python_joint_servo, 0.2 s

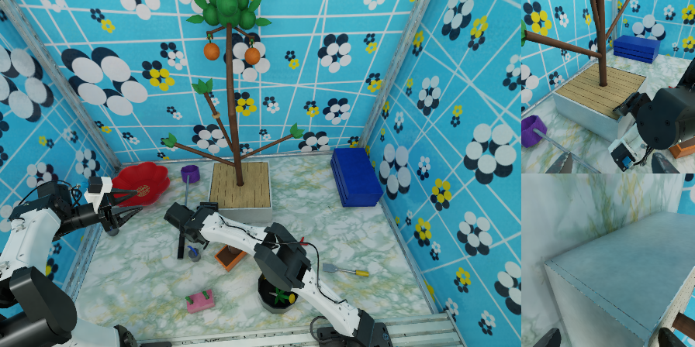R joints 57 143 124 -49 45 -35, 402 95 83, 73 -16 -67, 67 -5 74, 69. L joints 25 91 76 -63 78 78, 343 284 277, 46 -86 -21, -88 -47 -1, 55. Camera -65 -43 839, 65 -4 -76, -7 -100 -1
right.servo_j([0.995, 2.494, 2.168, -0.862, 0.777, -0.619])
right.gripper.move(0.069)
left.servo_j([0.441, 1.588, 1.320, -1.094, 1.364, 1.367])
left.gripper.move(0.055)

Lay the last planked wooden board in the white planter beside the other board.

right.servo_j([0.979, 2.521, 2.172, -0.880, 0.780, -0.628])
right.gripper.move(0.070)
